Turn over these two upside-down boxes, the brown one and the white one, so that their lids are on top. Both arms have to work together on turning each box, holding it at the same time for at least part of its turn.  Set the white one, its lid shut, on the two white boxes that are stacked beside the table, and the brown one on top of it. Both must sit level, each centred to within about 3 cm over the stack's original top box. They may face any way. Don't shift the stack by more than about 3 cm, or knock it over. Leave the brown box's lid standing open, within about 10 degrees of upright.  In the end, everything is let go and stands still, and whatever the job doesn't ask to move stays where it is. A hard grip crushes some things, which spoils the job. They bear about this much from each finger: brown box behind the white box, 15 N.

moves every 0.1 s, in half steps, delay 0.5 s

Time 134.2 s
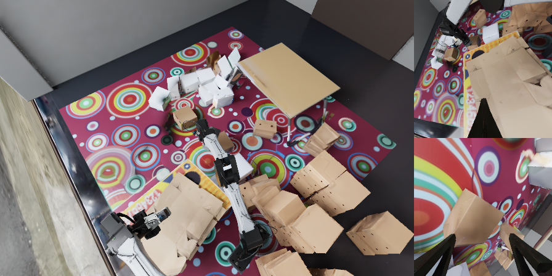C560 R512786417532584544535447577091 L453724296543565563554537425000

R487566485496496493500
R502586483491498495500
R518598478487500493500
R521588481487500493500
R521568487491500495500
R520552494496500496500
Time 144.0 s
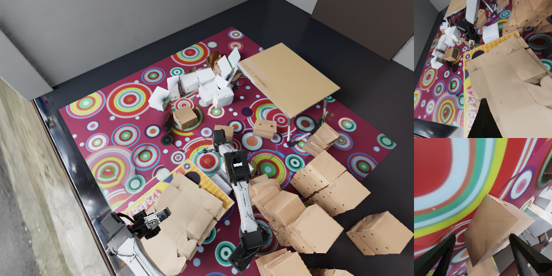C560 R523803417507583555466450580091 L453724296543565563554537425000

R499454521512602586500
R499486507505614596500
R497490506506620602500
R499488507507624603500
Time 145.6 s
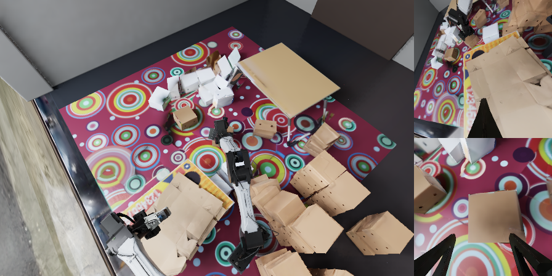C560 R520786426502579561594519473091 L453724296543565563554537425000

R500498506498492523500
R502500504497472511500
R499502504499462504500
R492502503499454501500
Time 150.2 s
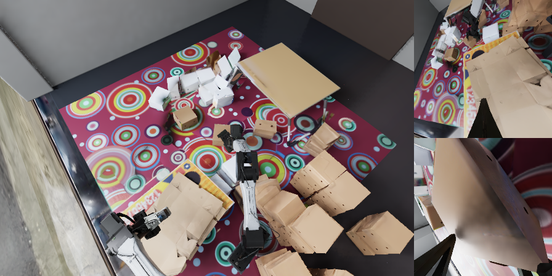C560 R525803425463579549555561443091 L453724296543565563554537425000

R497512489
R498512490
R498512490
R498512493
R500512492
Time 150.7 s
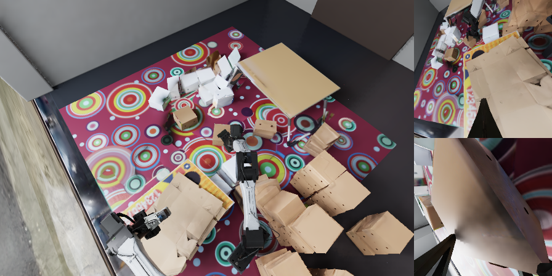C560 R525804425463579549555561443091 L453724296543565563554537425000

R498510493
R498510493
R500510494
R500510494
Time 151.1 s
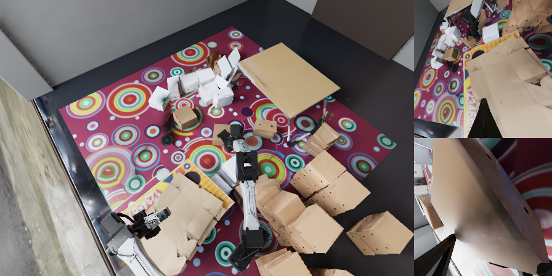C560 R524804425462579549555561443091 L453724296543565563554537425000

R500510494
R500510494
R500510494
R500510494
R500510494
R500508494
R500508494
R500508494
R500508494
R500508494
R503508497500496500500
R504508498501492499500
R507508501504490498500
R507506504506488497500
R510506504506486497500
R513506507506486497500
R514506505507488496500
R517506505508488494500
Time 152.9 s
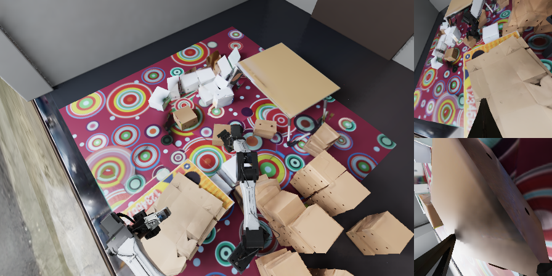C560 R524804425461578549555562445091 L453724296543565563554537425000

R520506505508488494500
R520508508508488494500
R520506508508488494500
R524506509508490494500
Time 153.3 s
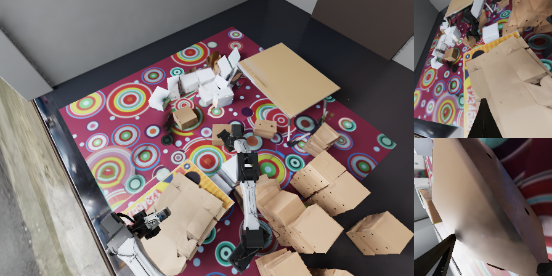C560 R524804425456576547558564450091 L453724296543565563554537425000

R523504508507494493500
R524504506504498493500
R526492502504502493500
R527480498503504494500
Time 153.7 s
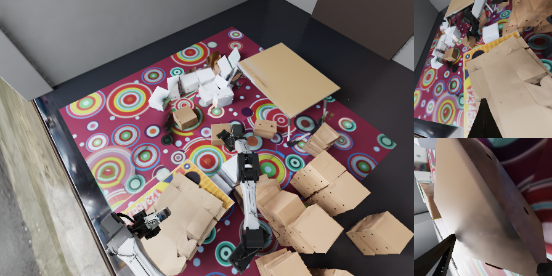C560 R523804426453575547562566457091 L453724296543565563554537425000

R527458489501504493500
R527434489500504492500
R525408499503504491500
R523382514507506493500
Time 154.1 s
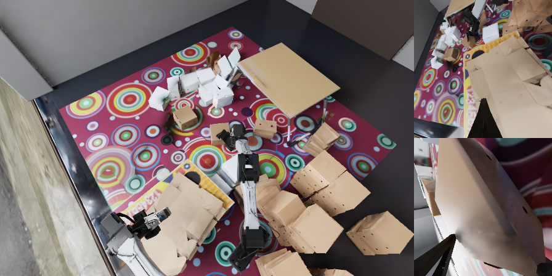C560 R523804426450573546564567462091 L453724296543565563554537425000

R521362528514506494500
R520366540520504497500
R517368552524504498500
R516352556527504498500
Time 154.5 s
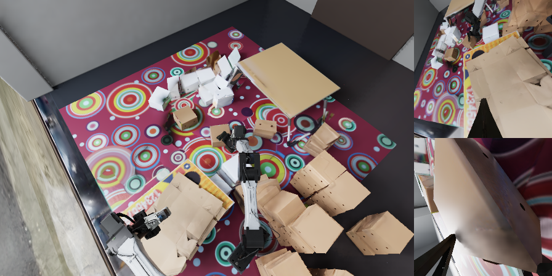C560 R524804422450575543564566460091 L453724296543565563554537425000

R516354556527504498500
R516354559528504499500
R514362558528504499500
R513374553527504501500
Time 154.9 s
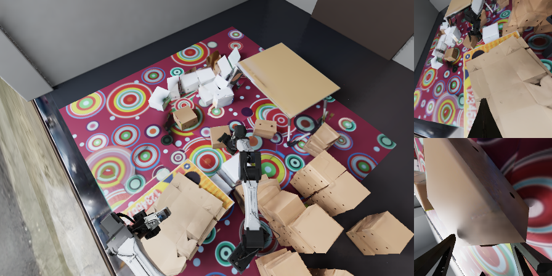C560 R525803417452580537565560455091 L453724296543565563554537425000

R514378552525504499500
R514378552525504499500
R513382551524504501500
R508400544521502501500
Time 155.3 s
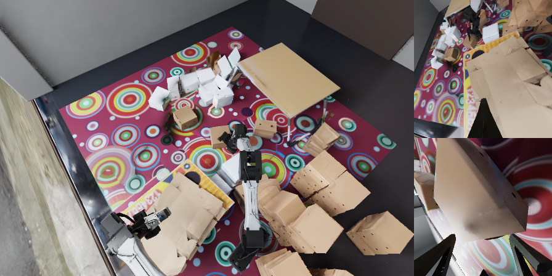C560 R525800417453580537566560455091 L453724296543565563554537425000

R504428531516502501500
R498456520510500501500
R497478511
R496490507
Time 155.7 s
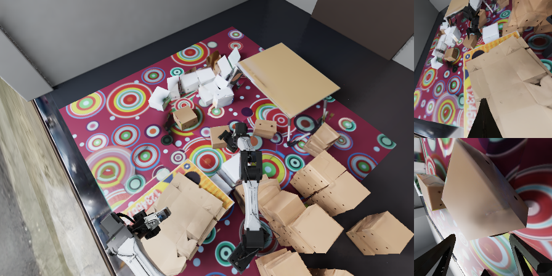C560 R526796419453579540566561456091 L453724296543565563554537425000

R497490506
R497492506
R499494504
R499496504
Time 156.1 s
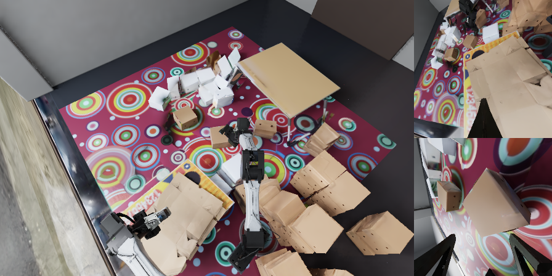C560 R527786423454576546566564460091 L453724296543565563554537425000

hold
hold
R500504497
R498504496
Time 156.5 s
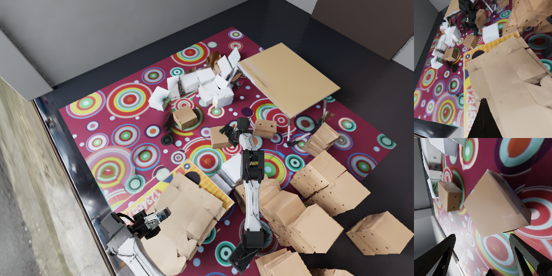C560 R527785423454576546566564461091 L453724296543565563554537425000

R497504497
R497504497
R500504497
R500504497
R500504497
R500504497
R500498497
R500492497
R501486499499508499500
R501480499499518499500
R504476498498530496500
R506478497497540494500
R501486493494546495500
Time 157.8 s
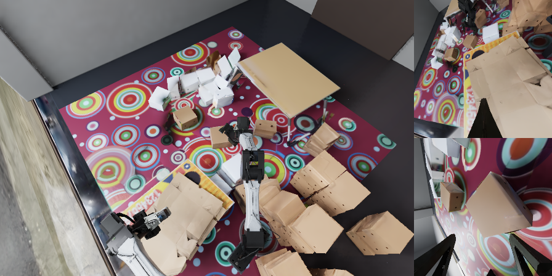C560 R527784424453575547565565461091 L453724296543565563554537425000

R498494487493550493500
R502500483490552493500
R509500481491554492500
R516500483494554492500
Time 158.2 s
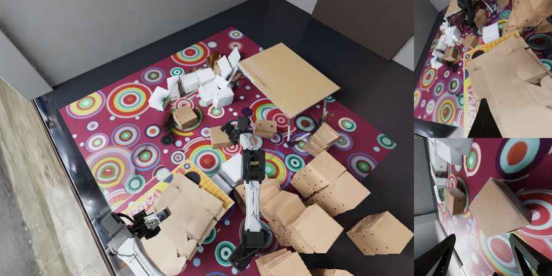C560 R529781425457574552561566457091 L453724296543565563554537425000

R519500482494556492500
R519502480494556492500
R521504478497556492500
R521508478497554492500
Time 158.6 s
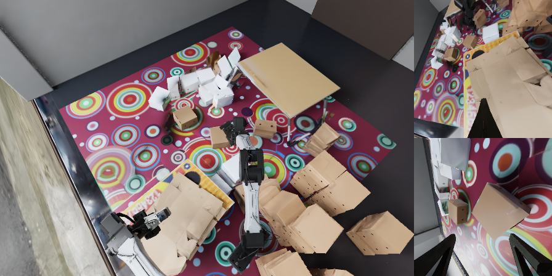C560 R528778425471575560551565444091 L453724296543565563554537425000

R522510477497556492500
R522512477498556490500
R522514474497556489500
R519520474497556489500
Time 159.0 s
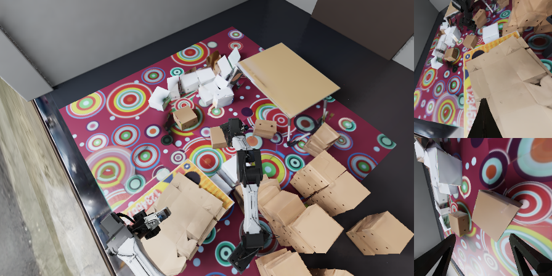C560 R530777423488576563537563431091 L453724296543565563554537425000

R518522478497556489500
R517522488498554490500
R514530497500550489500
R514552491497536489500
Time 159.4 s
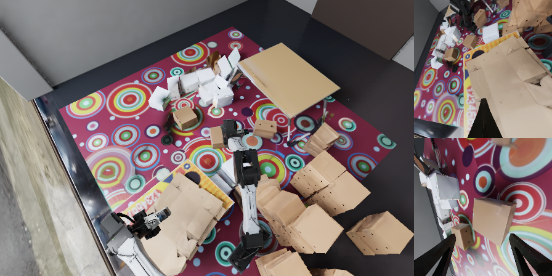C560 R531777422505577564520562424091 L453724296543565563554537425000

R512572481494524489500
R511570477491514489500
R508558480490508490500
R505550483491504492500
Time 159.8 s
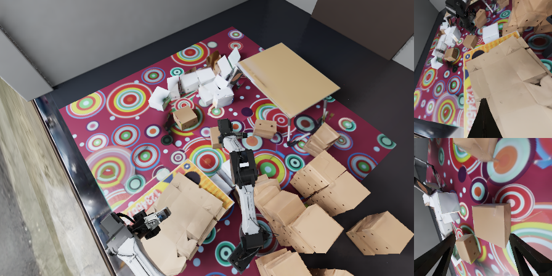C560 R533774421521577561502562421091 L453724296543565563554537425000

R502550483491504492500
R502550483490502490500
R502550483490502490500
R500542486491502492500
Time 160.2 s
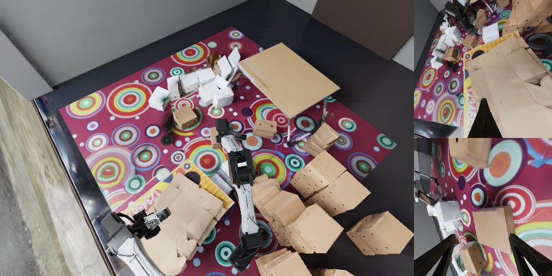C560 R534776421528576559493563423091 L453724296543565563554537425000

R498526490496502493500
R500506497
R501494501
R503494503
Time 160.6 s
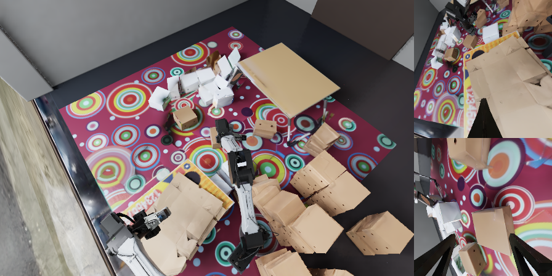C560 R534778421530576558493562422091 L453724296543565563554537425000

R502496504
R500496503
hold
hold
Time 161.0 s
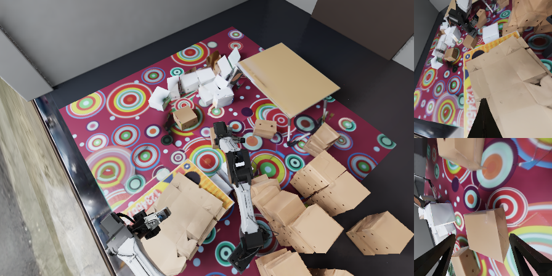C560 R534783419533577555495560420091 L453724296543565563554537425000

hold
R501530499
R503560497
R504568493497502500500
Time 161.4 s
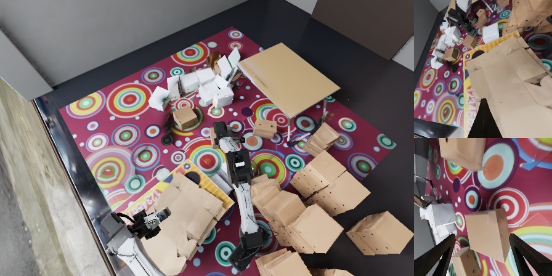C560 R534783419533576556494560420091 L453724296543565563554537425000

R507582490492502500500
R506574500
R505546510
R506536517
R506528522
R506526520
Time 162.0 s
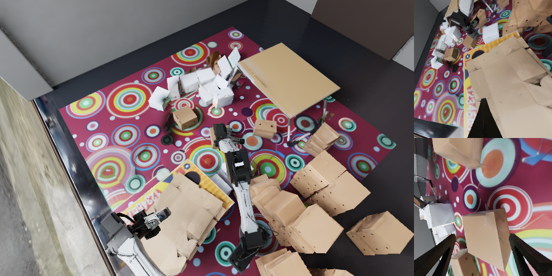C560 R534789420533576556494561421091 L453724296543565563554537425000

R510532510
R511534505
R511534503
R511526500
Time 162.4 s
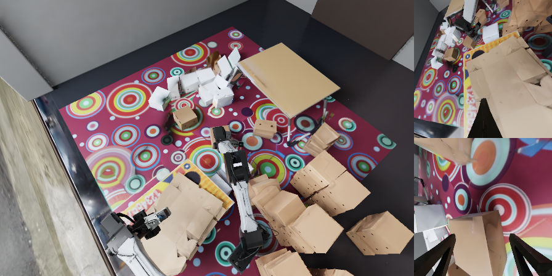C560 R534797421533577555494560420091 L453724296543565563554537425000

R511524497
R510524498
R510526498
R510530495
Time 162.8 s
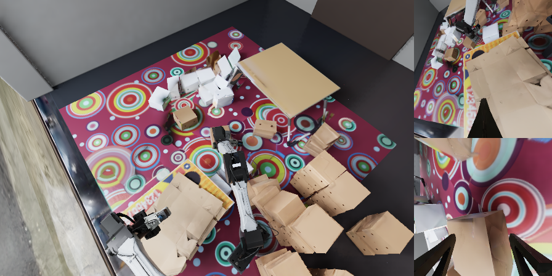C560 R533800424533576556494561421091 L453724296543565563554537425000

R510526495
R511524494
R511524494
R510524493
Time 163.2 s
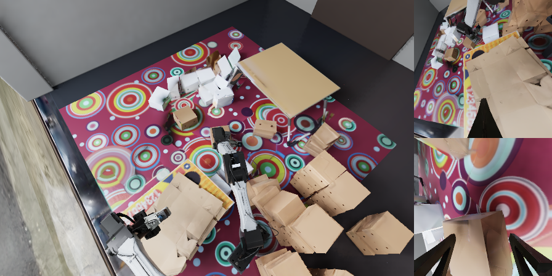C560 R533803424533576556494561421091 L453724296543565563554537425000

R510522493
R511522491
R508522491
R507522490
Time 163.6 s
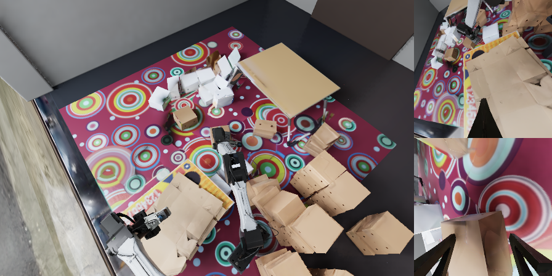C560 R533803424533576556494561421091 L453724296543565563554537425000

R507522490
R507520490
R507520490
R505520489
R507520490
R505518489
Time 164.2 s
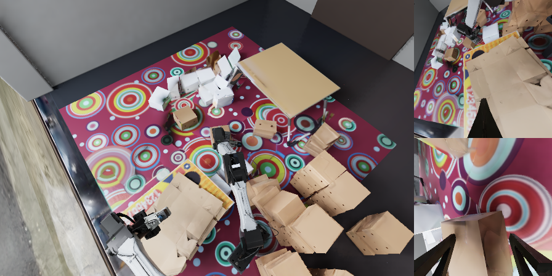C560 R533804425533575557493562422091 L453724296543565563554537425000

R505518489
R505518489
R505518489
R505518489
R505518489
R505518489
R510522490
R514528491494500503500
R522524491493500510500
R528522491491498516500
R538520489489498523500
R543518486487500529500
R549518483484500532500
R552522483483502533500
R552528480483502533500
R549536477484504534500
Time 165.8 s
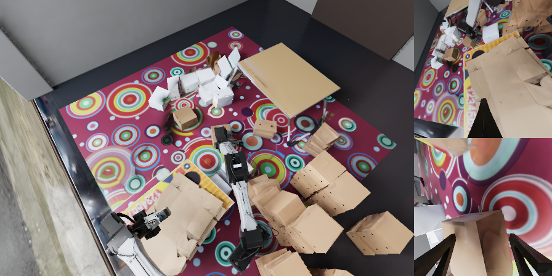C560 R535804427528576559490563423091 L453724296543565563554537425000

R540546475484504534500
R523554472481502534500
R498550473481498534500
R479524491490494534500
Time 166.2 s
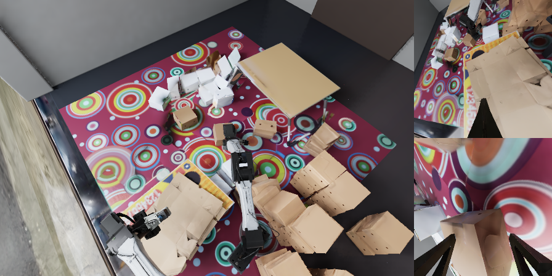C560 R540803429513581557482559421091 L453724296543565563554537425000

R480514498495494526500
R490514499495496520500
R503506500496496510500
R517498502
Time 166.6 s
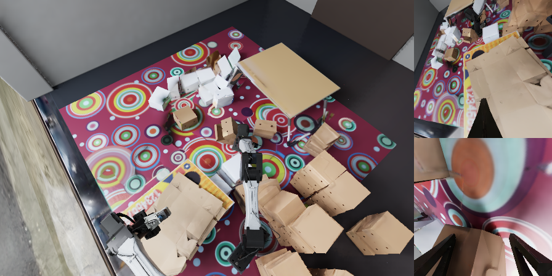C560 R553807427502586551469550419091 L453724296543565563554537425000

R521472504500498494500
R530446506502500486500
R530408509504500476500
R530370509506500467500
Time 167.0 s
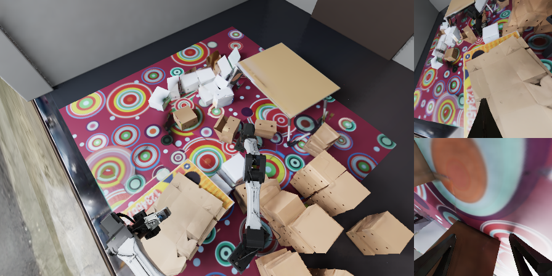C560 R554808427489587549464542417090 L453724296543565563554537425000

R523338519509500470500
R514338538516500477500
R507344554525500482500
R503364552525500488500
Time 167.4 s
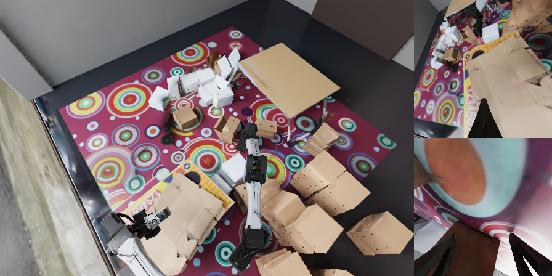C560 R555809426485587547464539415090 L453724296543565563554537425000

R501348545521500490500
R497356544521498490500
R497354552524498489500
R499354559529498489500
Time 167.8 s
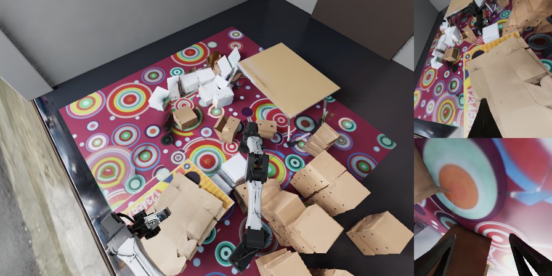C560 R559805421493591540467535413090 L453724296543565563554537425000

R499358559529498489500
R500360558528498491500
R499364557527500489500
R500342552525500491500
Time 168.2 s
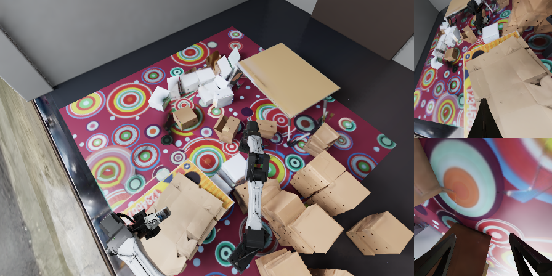C560 R559803420493592538467533412090 L453724296543565563554537425000

R497360544522500494500
R494356536518498495500
R491362524513498498500
R488358519510498498500
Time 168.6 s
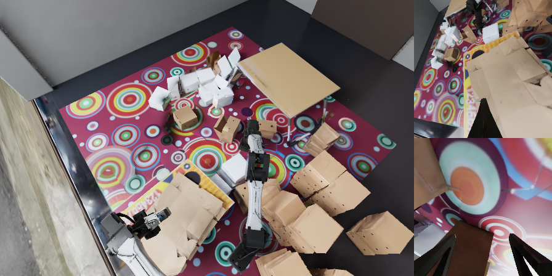C560 R560799421494592540467536413090 L453724296543565563554537425000

R484380523515484490500
R479404525519470482500
R473438513514460477500
R468460502508454474500
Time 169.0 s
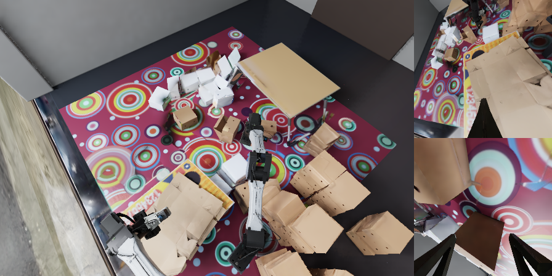C560 R561785425497590544468541415090 L453724296543565563554537425000

R467470499506452473500
R469468501508452471500
R470460502509450470500
R470454502511450471500
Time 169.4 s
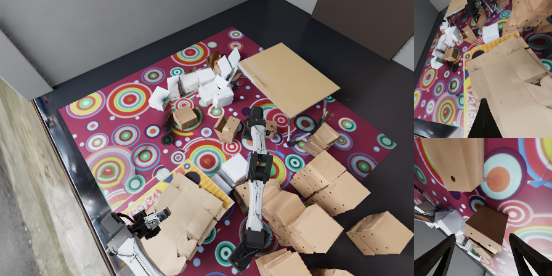C560 R561772427498588548475546415090 L453724296543565563554537425000

R470452502511450471500
R470456502511450471500
R470460502511450471500
R469462501508450471500
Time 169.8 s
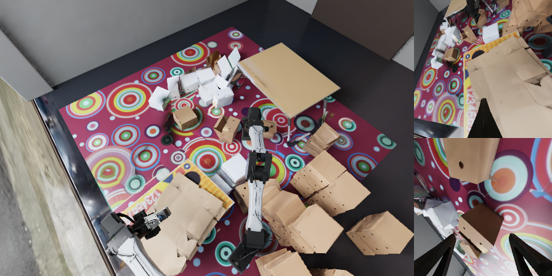C560 R558773427498588548500548412090 L453724296543565563554537425000

R467464499508450471500
R469464501509450470500
R469464501511450471500
R469464501511450471500
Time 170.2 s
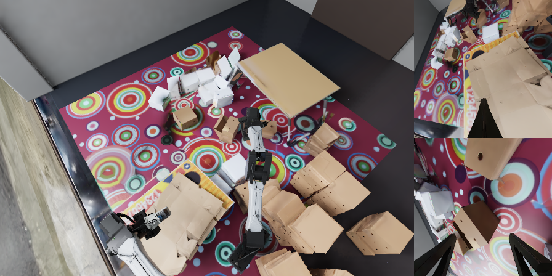C560 R556772427498586550527549417090 L453724296543565563554537425000

R469464501509450473500
R469464501509450473500
R468466502511448471500
R466466501511448471500
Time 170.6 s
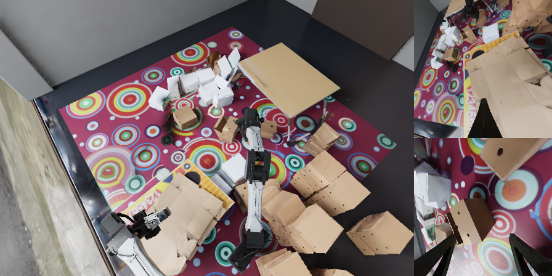C560 R554772426497586551551545427090 L453724296543565563554537425000

R466466501509448473500
R466468501509448473500
R466466504511448474500
R466470501511448474500
